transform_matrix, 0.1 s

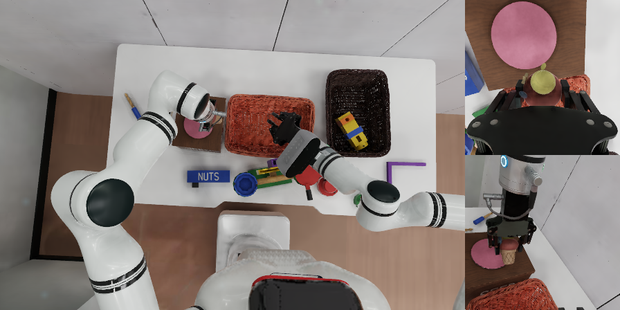R 428 15 273, 58 48 -65, 80 -48 36, 16. L 444 190 200, 12 -5 -99, 97 -20 13, 41. Camera 275 115 955, 8 1 -100, 5 -100 -1
right matrix: 0.138 0.801 0.583 0.428 0.733 -0.478 0.484 0.015 0.666 0.361 -0.653 0.273; gripper: 0.016
left matrix: 0.203 0.972 0.120 0.444 0.979 -0.199 -0.049 0.190 -0.024 0.127 -0.992 0.200; gripper: 0.041

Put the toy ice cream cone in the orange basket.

right matrix: 0.035 0.824 0.565 0.436 0.733 -0.406 0.546 0.007 0.679 0.395 -0.619 0.257
left matrix: 0.098 0.992 0.078 0.437 0.994 -0.094 -0.051 0.159 -0.043 0.083 -0.996 0.185; gripper: 0.000
